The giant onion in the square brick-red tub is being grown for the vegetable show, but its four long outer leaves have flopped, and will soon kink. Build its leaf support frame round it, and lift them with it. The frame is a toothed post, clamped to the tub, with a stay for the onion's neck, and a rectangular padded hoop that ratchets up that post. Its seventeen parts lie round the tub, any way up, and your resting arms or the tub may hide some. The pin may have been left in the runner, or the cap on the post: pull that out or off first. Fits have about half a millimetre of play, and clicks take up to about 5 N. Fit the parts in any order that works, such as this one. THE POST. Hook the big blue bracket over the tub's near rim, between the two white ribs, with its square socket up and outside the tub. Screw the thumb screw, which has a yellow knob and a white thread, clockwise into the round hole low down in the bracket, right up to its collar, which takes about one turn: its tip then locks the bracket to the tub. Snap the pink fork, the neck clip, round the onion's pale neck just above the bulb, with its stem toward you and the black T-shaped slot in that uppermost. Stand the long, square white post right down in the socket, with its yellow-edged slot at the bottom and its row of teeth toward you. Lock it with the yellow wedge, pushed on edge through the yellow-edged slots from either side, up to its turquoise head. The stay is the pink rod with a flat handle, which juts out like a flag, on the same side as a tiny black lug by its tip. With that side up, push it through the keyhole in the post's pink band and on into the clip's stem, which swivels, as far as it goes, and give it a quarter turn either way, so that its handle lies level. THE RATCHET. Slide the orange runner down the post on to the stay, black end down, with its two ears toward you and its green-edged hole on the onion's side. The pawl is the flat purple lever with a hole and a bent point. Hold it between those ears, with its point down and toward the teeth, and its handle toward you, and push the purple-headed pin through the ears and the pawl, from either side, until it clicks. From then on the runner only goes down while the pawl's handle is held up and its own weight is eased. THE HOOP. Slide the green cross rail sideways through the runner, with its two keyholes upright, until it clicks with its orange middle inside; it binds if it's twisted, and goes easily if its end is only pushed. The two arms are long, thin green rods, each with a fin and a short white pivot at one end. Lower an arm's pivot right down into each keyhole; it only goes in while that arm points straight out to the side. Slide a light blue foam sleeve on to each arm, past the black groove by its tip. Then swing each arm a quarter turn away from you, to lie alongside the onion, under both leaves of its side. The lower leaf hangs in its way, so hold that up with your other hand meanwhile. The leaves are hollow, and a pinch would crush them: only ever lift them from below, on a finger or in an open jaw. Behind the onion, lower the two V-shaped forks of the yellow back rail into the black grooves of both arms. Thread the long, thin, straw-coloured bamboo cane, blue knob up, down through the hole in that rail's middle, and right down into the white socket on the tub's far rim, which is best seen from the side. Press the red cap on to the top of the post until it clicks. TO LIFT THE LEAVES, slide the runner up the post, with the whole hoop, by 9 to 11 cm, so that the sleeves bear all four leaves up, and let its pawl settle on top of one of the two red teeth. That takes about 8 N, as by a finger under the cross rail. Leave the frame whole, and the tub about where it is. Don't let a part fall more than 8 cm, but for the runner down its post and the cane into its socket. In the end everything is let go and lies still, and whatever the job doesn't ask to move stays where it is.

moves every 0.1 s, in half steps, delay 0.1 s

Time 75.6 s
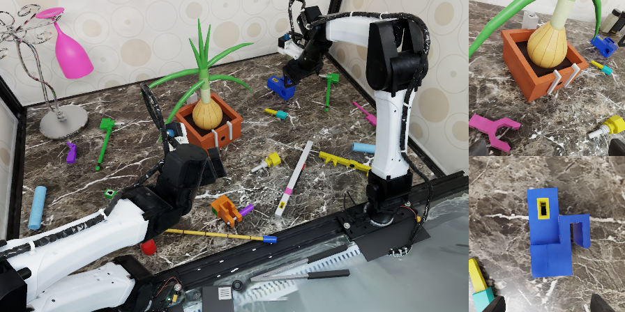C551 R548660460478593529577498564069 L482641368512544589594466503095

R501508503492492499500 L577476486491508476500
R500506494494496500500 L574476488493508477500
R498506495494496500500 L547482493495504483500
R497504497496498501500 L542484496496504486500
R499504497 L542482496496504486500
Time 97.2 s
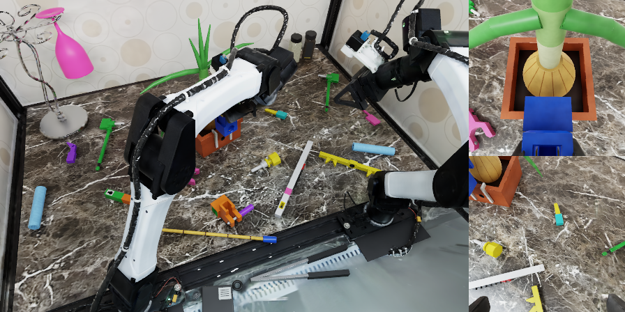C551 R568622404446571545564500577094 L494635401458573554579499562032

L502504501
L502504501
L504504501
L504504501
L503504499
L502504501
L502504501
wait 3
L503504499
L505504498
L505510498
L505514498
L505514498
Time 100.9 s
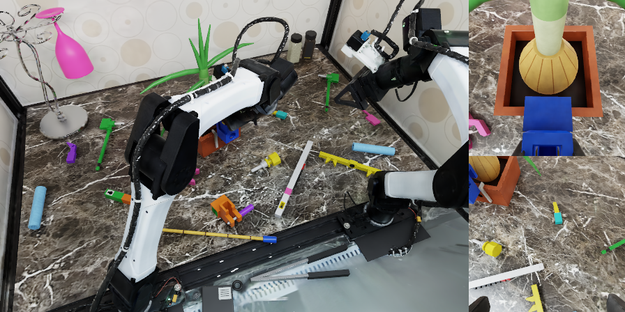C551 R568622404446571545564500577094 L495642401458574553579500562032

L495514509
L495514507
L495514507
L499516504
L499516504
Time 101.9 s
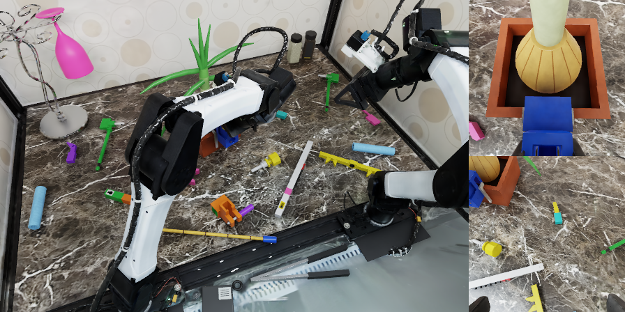C551 R568622404446571545564500577094 L494647401457572555579499562032

L502530501
L503528499
L504524501501502503490
L503528499
L503528499
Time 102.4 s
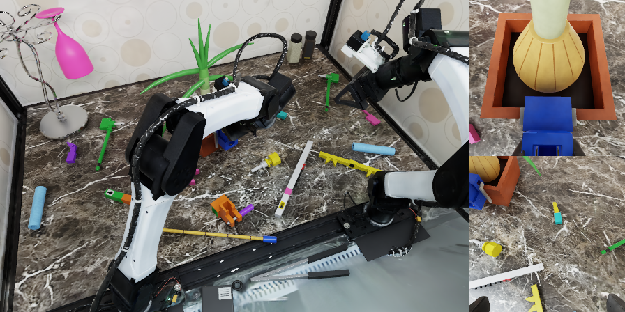C551 R568622404446571545564500577094 L494650401457571556579499562032

L502524501
L502522501
L503522499
L503520499
L502518501
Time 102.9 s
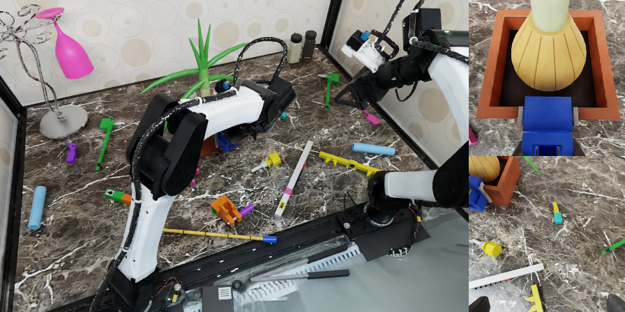C551 R568622404446571545564500577094 L494651401457570556579499561032

L502518501
L502518501
L503518499
L501512498
L501504498
L501504498
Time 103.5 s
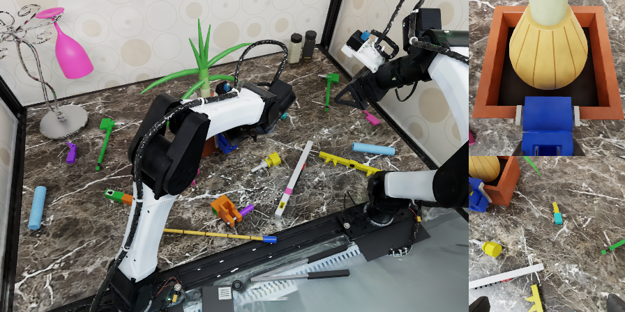C551 R568622404446571545564500577094 L495653401456570556579500561032

L501504498
L501504498
L501504498
L501504498
L501504498
L501504498
L501504498
L500500500500500500490
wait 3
R488512498499490497495 L499494502502500501490
R477522494499480496495 L499486504504500499490
R465540490498466493491 L499486504504500501514
R456560487495458490493 L499486504504500501514
R451574483494452487491 L508474490504500501512
R450576480496450486494 L515458476
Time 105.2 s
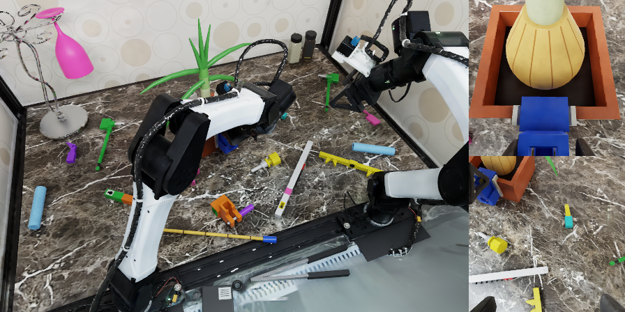C551 R561627402441573535548497588082 L495653401458571557579498561044

R451576483498450487491 L515448463504502501509
R453574482498448487493 L509434456505506498509
R453572482499448485490 L485434463510510491513
R453576482499448485493 L462432468513512488509
R455576478499448485491 L454436473517522483513
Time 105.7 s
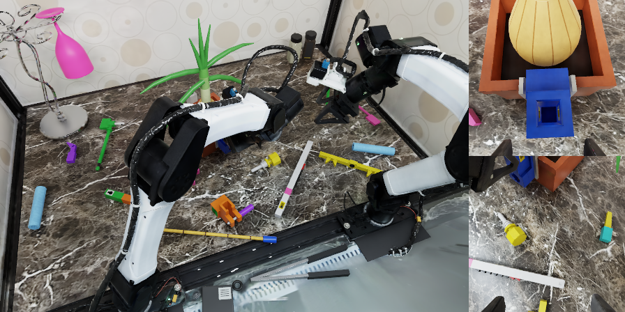C551 R551639399439578513516497599067 L497651392462573557583500556061

R459578477500450483494 L458440481519528477509
R461578478498450482500 L453440484522534474513
R466580477498450480500 L458434487524538473509
R469576479498454480500 L462430489527544471513
R471568481500456483500 L465430490528546469509
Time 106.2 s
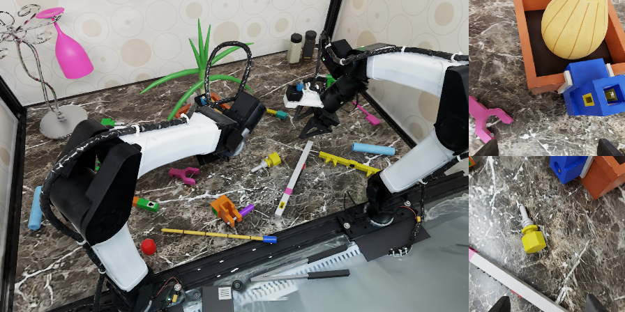C551 R541652396444582492483498599061 L484647383484574565591486538082

R474558484501460484500 L464432487527546471513
R477552488503462486500 L467432484529548472509
R482544490503466486500 L469434479528550474505
R487540489500470487500 L468436476528552474500
R497530490500480487500 L471436473528554474500
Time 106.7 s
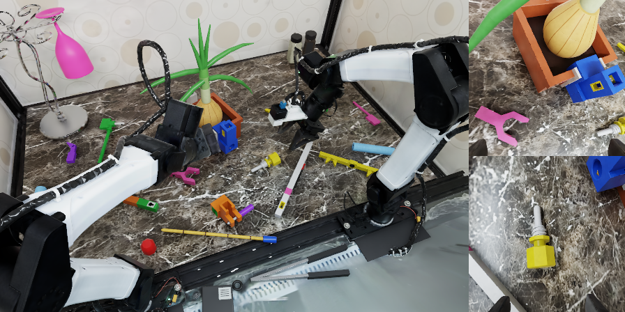C551 R534660394450585481461498592061 L472642376514568572593466515094

R505522491500488489500 L473436469528556474500
R510516489499494491500 L478440467528556476500
R510514489497496490500 L487444466526554479500
R510514489495498490500 L499454466520548484500
R513514488495498490500 L506460466519544488500
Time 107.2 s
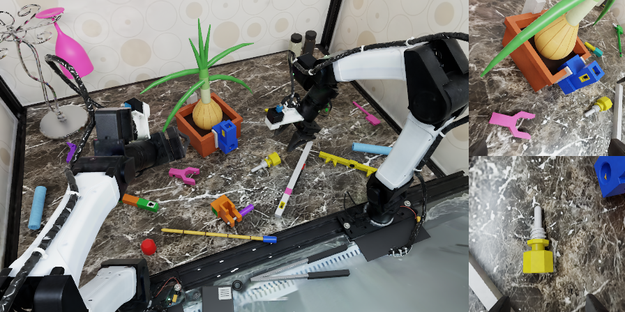C551 R533661395452585481457496590061 L461637372540557572587451490094

R510514489494498492500 L504462470517538489500
R510512489494498492500 L501462473518530491500
R508508490496498494500 L501464479515526493500
R505504493 L503464486514520496500
R501500496 L500464489514518496500
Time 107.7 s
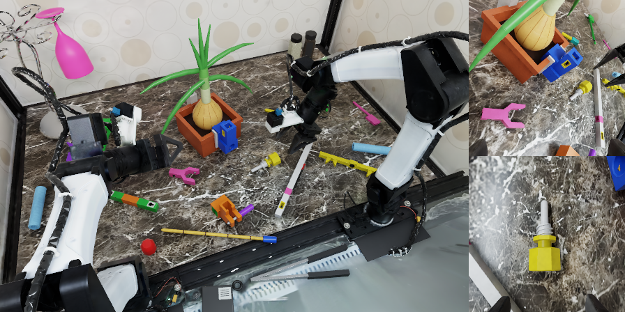C551 R534663393456587478456500590061 L460636367555551566580445476094

L497460490516516497500
L490456492518514498500
L492456493518514498500
L497458497515512499500
L501462498515510501500
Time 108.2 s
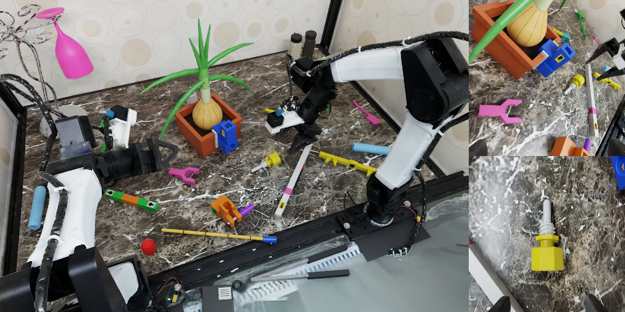C551 R535663393456587478456500590061 L459635365561547564576443470094

L502464501514506503500
L499464502512504502500
L497466503512502502500
L497466503512502502500
L497470503511500504500
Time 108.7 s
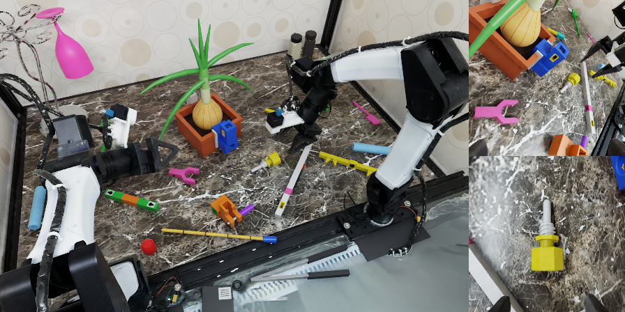C551 R535663393456587478456500590061 L459633365562546564576443467094

L499480502508500503500
L500486500
L500494500
hold
hold
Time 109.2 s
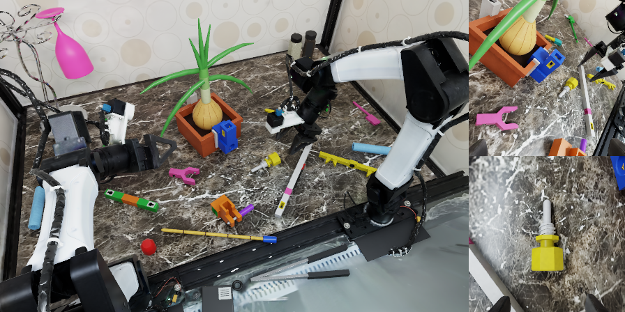C551 R535663393456587478456500590061 L459630365562544565576445465094

hold
R491518497
R482536492
R484536492
R486542491
R487538495499504502500
R486540493
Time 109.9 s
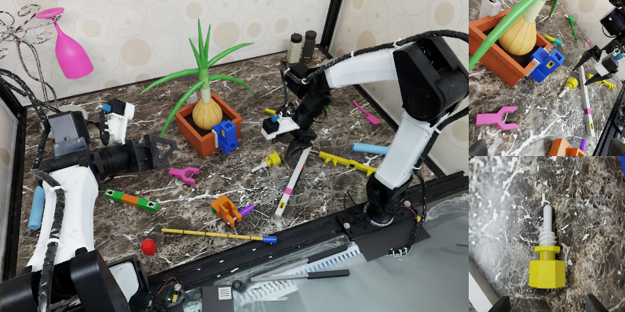C551 R531669391456587478454499589061 L459630365562544565576445465094

R487536494
R489530496
R491526497
R493522495
R496522494
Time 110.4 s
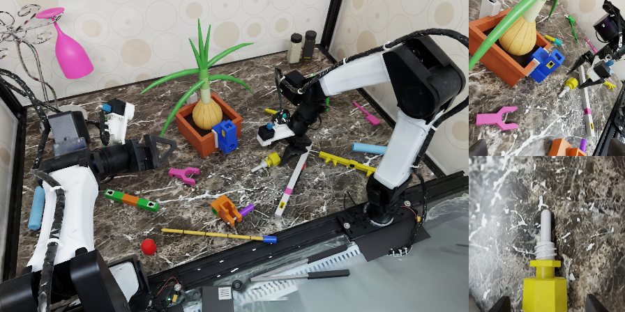C551 R529673391455587478454499589061 L459630365562544565576445465094

R496522494
R496526492
R498522493
R500516494
R501512496
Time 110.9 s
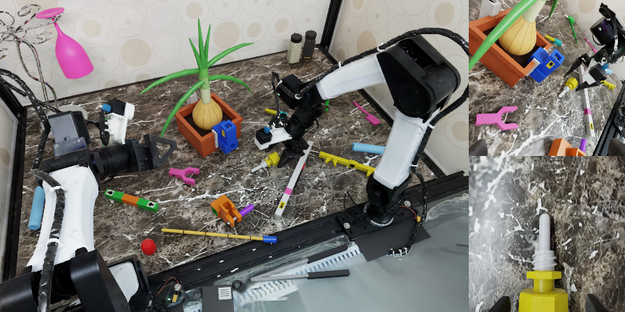C551 R527675391455586478454498589061 L459630365562544565576445465094

R504510495498504499481
R504510495498504499481
R506512494499504497490
R504508495
hold
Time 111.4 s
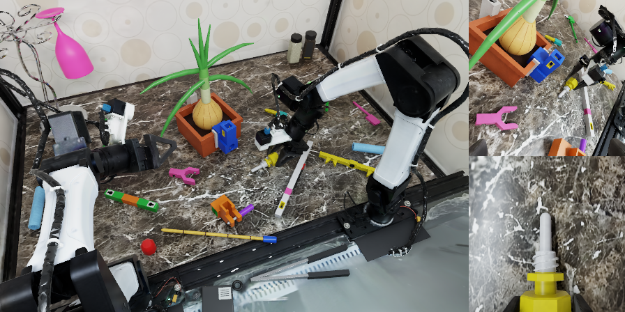C551 R528676390455586478456499590043 L459630365562544565576445465094

hold
R501500503500500500460
R502500501500500500460
R502500501500500500468
R502500501500500500468
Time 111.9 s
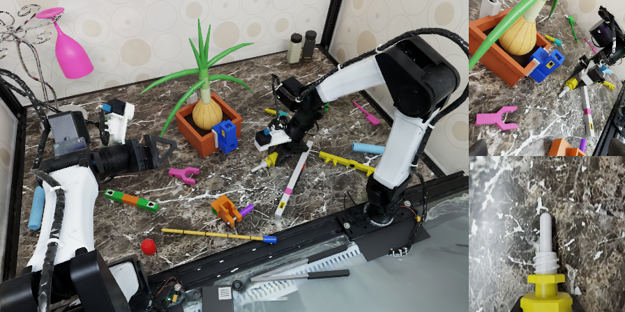C551 R528676390455586478456499590033 L459630365561544565576445465094

R502500501500500500468
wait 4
R500472500
R501444498
R496438494506512500490
R486438497516526503490
R482460492520538505490
R481484487520546505490
R478494497521554505490
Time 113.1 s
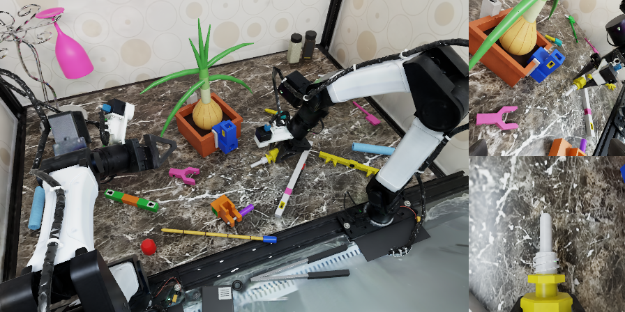C551 R528669385454588489467494594034 L459630365561544565576445465094

R470488508525558507490
R464480517528560510490
R463478521530562512490
R467478520529562514490
R469478521531562515490
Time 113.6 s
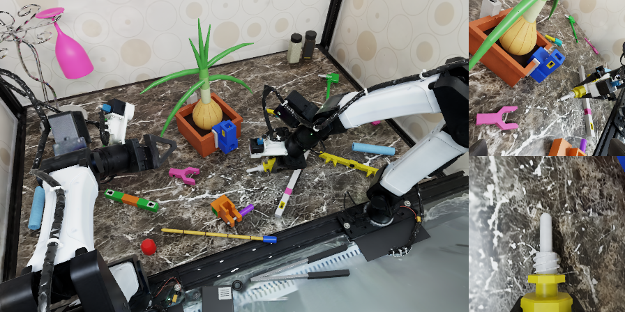C551 R525671380456589514493482598034 L459630365561544565576445465094

R469474523530562517490
R469470521530562517490
R471470522529560519490
R474474521529560519490
R476478519528558516490
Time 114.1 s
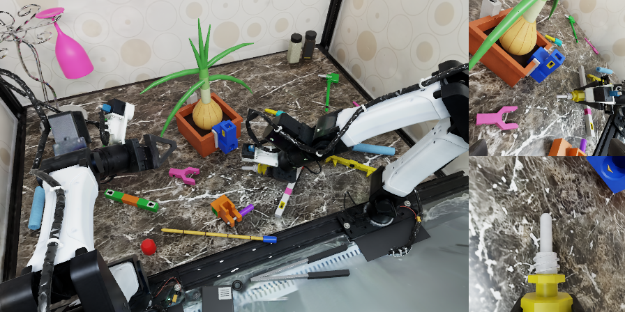C551 R522672378464584540522466591034 L459630365561544565576445465094

R477476517528556516490
R471468517528554518490
R469464517529554521490
R474466514527552520490
R481470512526550517490
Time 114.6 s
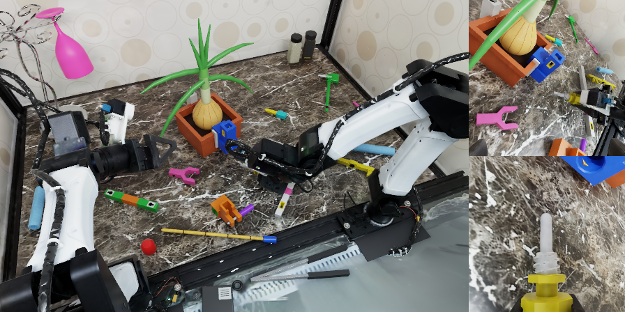C551 R519672377474578557543456579034 L459630365561544565576445465094

R483470511526548516490
R484472509526546516490
R483474511525542513490
R484478516525540513490
R483480524521530512490
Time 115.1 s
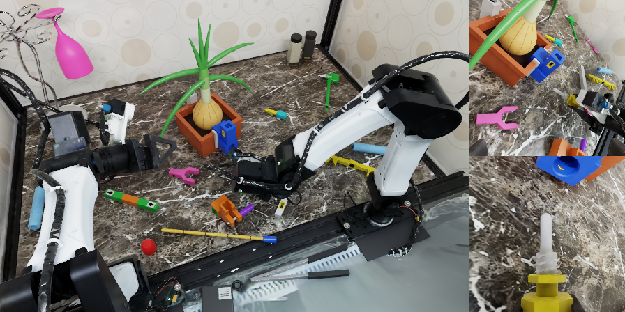C551 R516671376487571569561450562034 L459630365561544565576445465094

R483480526518520510490
R484480526514512509490
R480480527514508509490
R479484529512506508490
R477484530512506508490
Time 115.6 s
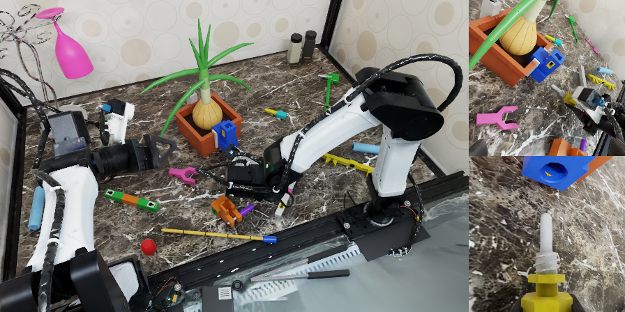C551 R515672379491569572565449556034 L459630365561544565576445465094

R476482527512504508490
R476480521512502508490
R478480516513502506490
R480478514511502506490
R480478514511502506490
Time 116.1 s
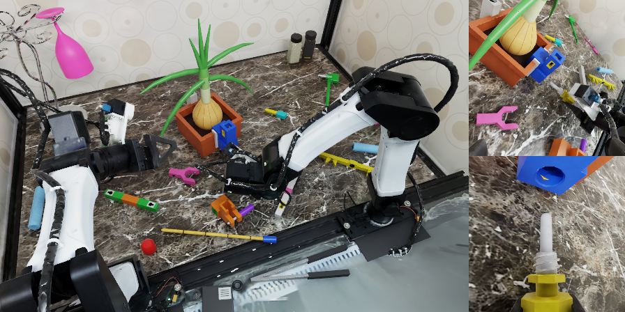C551 R514673380491568572566449556034 L459630365561544565576445465094

R482478515511502506490
R487482512511502506490
R492490510508502503490
R498496506
hold
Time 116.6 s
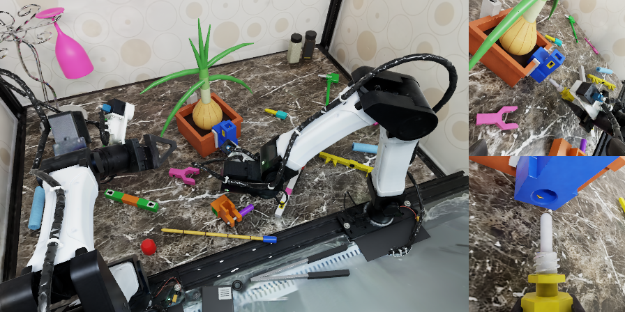C551 R512670382490565576567448553034 L459630365561544565576445465094

hold
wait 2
R493500502
R488500504
R485500507
R487502508
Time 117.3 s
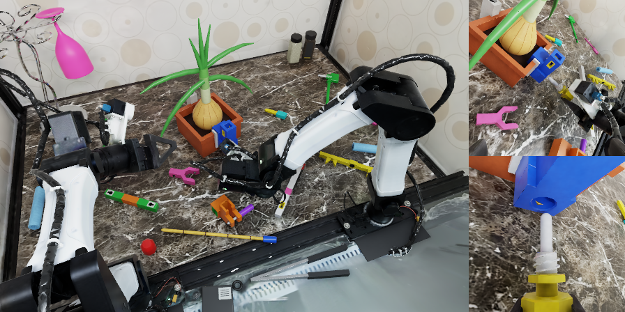C551 R511670383490564576568448552034 L459630365561544565576445465094

R488502511
R491502507
R491502507
R489504507
R490504505
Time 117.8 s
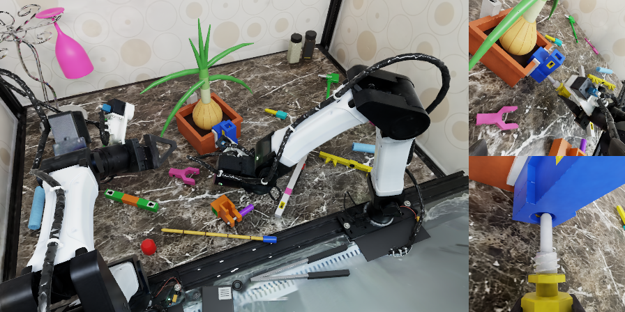C551 R509669385491564577568448552034 L459630365561544565576445465094

R490504505
R489504507
R488504509
R487506508
R487506508497498501490
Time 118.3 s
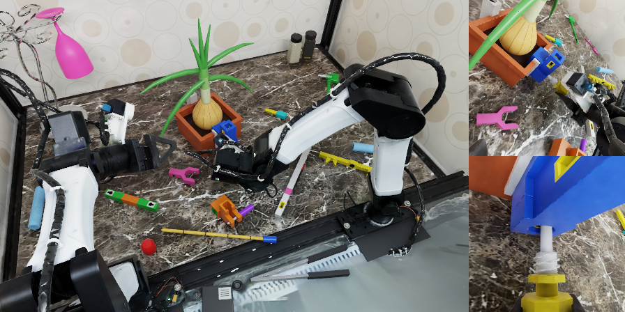C551 R507669388491563577568447551034 L459630365561544565576445465094

R485506505
R485506507
R484504509
R484502509
R483502511
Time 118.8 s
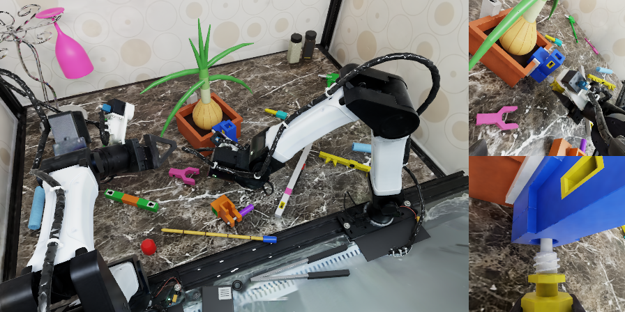C551 R506670389491563577567447552034 L459630365561544565576445465094

R484502516
R484502516
R488502509
R494500504
R496500501
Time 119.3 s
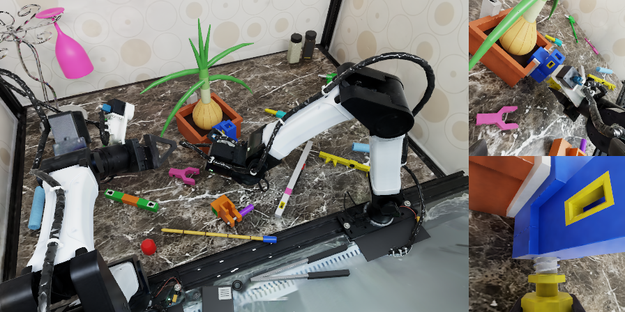C551 R504670391491564577567447552034 L459630365561544565576445465094

hold
hold
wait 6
R492494506498502512490
R483484511496502524490
R482484511487502536490
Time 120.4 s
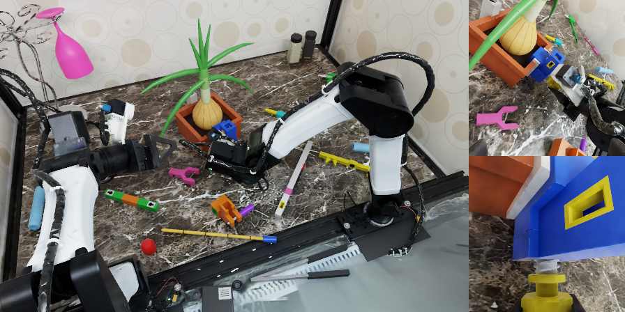C551 R504670391490564576567448552034 L459630365561544565576445465094

R480484510477502547490
R479482512473500554490
R479482512472502556490
R477482511473502558490
R476480513473502558490
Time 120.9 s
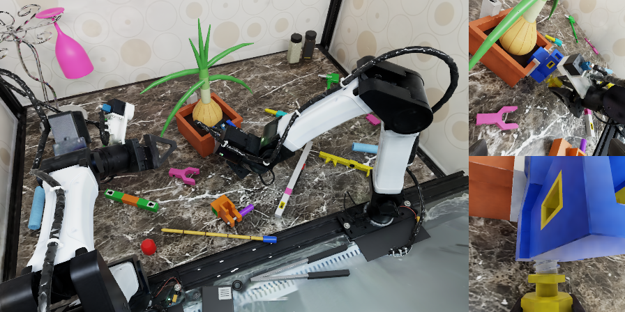C551 R503670391475573564576474560034 L459630365561544565576445465094

R476478513473502558490
R478478514473502558490
R478476516473504558490
R478476516473504558490
R478474516473504558490
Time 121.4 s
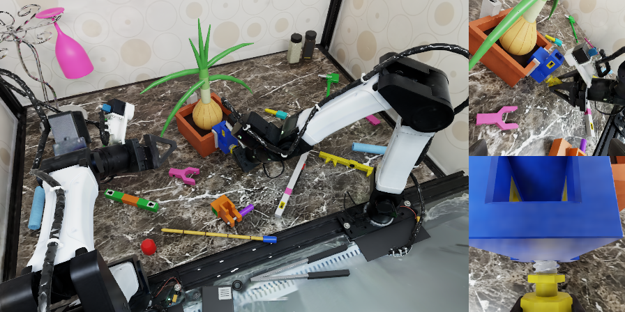C551 R503670391453575547578511561034 L459630365561544565576445465094

R480474516473504558490
R480474516474504557490
R481474517474504557490
R481474517474504557490
R483474517474504557490
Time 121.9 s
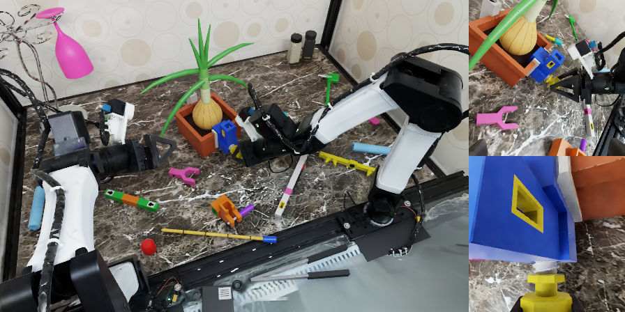C551 R502670391436569533572540556034 L459630365561544565576445465094

R483474517475506555490
R485476518475506555490
R485476518475506553490
R487478519475506553490
R489478519473506552490
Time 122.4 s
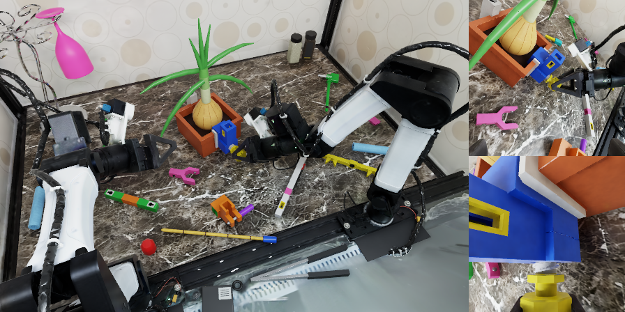C551 R502669390419554520557569544034 L459630365561544565576445465094

R489478519474506550490
R489480519472508550490
R492482518473508548490
R493486514479508537490
R495488509483506524490
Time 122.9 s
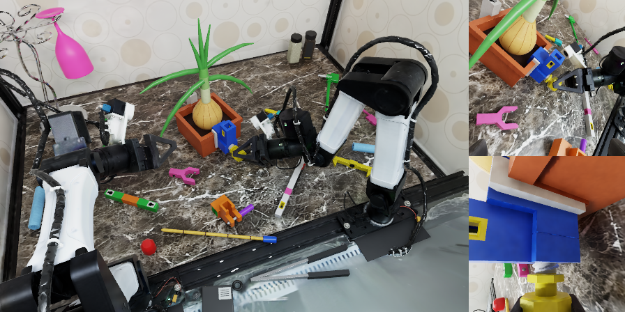C551 R501669390406532510534590528034 L459630365561544565576445465094

R496494505487506512490
R497498501490504509490
R499502497491502507490
R499502497494500506490
hold
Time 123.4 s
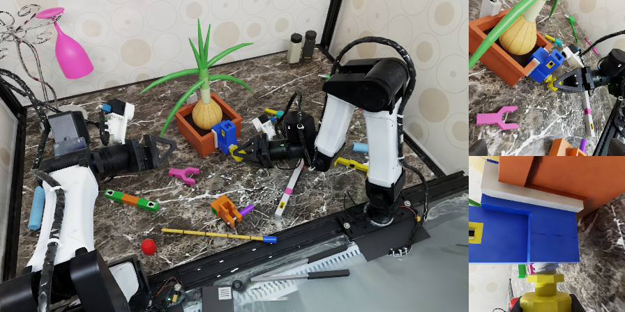C551 R501669390405528509530593523034 L459630365561544565576445465094

hold
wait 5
R498502499
R498500499
R500500500500500500524
R500500500500500500524
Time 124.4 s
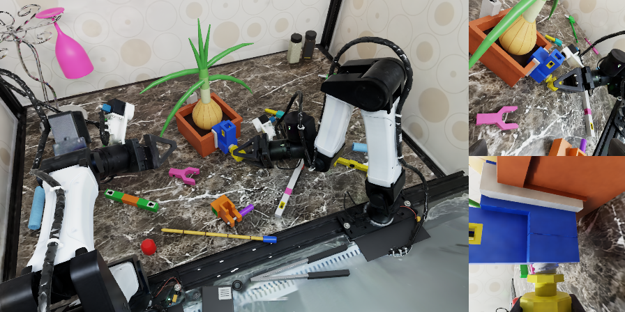C551 R501669390404528509529593522035 L459630365561544565576445465094

R498500499500500500520
R502502494
R503504492
R503504491
R501504490504498495500
R501504490508498488500
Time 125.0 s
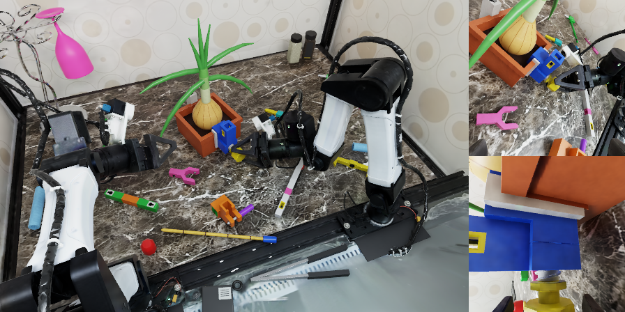C551 R501668391404528510529593522056 L459630365561544565576445465095

R501504492519500477500
R500496494530502470500
R498496493535502466507
R500504500537504460507
R503512503537504456510
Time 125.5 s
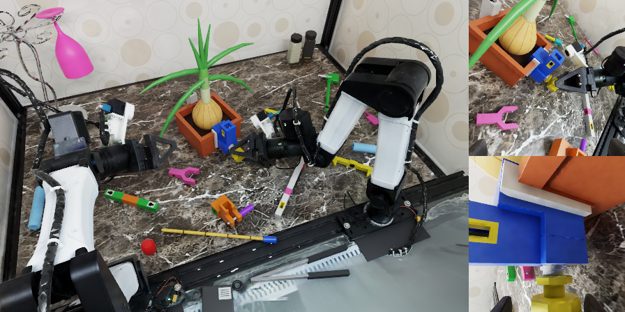C551 R500668390411542517545582535064 L459630365561544565576445465095

R505514504537504456506
R508514503539504456509
R509512503539504456507
R511508506539506456508
R509500510540506457500
